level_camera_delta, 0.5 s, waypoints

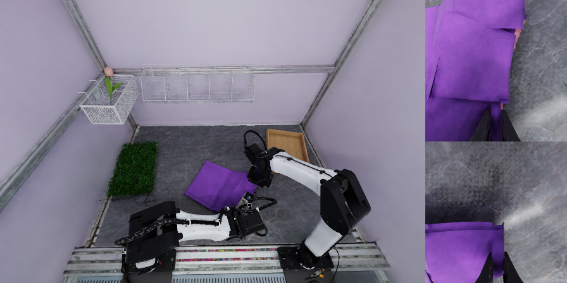R 210 735 346, 4 100 6, 88 -1 -48, 12. L 108 755 221, 20 80 57, 86 14 -49, 11. Camera 790, 0 77 64, 100 0 0

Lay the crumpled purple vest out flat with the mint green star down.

R504503503501499500488 L527488498502500483489
